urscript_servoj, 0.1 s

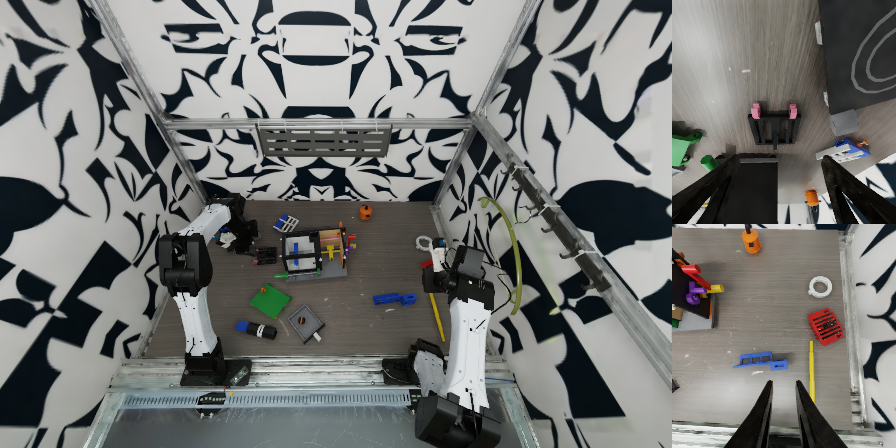R joints -22 51 55 -61 -15 -20, 224 -343 212, 58 4 -81, 5 -100 -2, 24. L joints -1 122 100 -63 12 -98, 427 259 81, 8 -21 -97, 99 12 6, 90. Camera -129 -46 891, 63 -2 -77, -1 -100 1
servoj([-0.3838, 0.8935, 0.9555, -1.0585, -0.2697, -0.3433]) # right
rq_move(188) # right
servoj([-0.0158, 2.1223, 1.7423, -1.1066, 0.2092, -1.7182]) # left
rq_move(3) # left

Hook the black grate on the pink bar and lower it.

servoj([-0.3958, 0.9108, 0.9304, -0.9763, -0.2893, -0.3860]) # right
servoj([-0.0211, 2.1373, 1.7512, -1.1354, 0.1909, -1.7295]) # left
rq_move(2) # left
